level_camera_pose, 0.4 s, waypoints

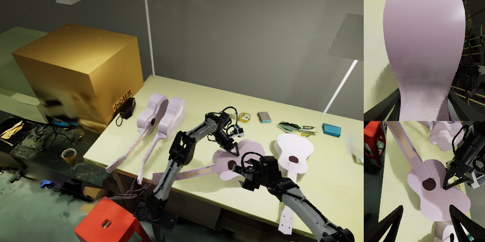R 291 928 586, -39 64 66, 34 -57 75, 89. L 280 982 741, 63 68 -38, 20 -61 -76, 67. Camera 1136, 0 71 71, 100 0 0
R573732397461564566534443575089 L570746435563568462520439424067

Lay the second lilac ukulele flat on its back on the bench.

R549739398443555561499425566088 L570746433564566461519437425027
